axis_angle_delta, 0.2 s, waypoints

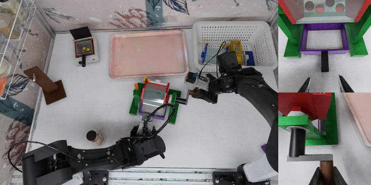R 326 -150 114, 12 58 -81, 97 -24 -3, 21. L 197 45 57, 71 -18 -68, -24 -97 0, 45. Camera -11 7 905, 40 8 -91, 2 -100 -8

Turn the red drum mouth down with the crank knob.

right position: -1.7 0.4 4.2; rotation: 0.42 -0.90 0.06 2.4; gripper: 0.0
left gripper: 4.6
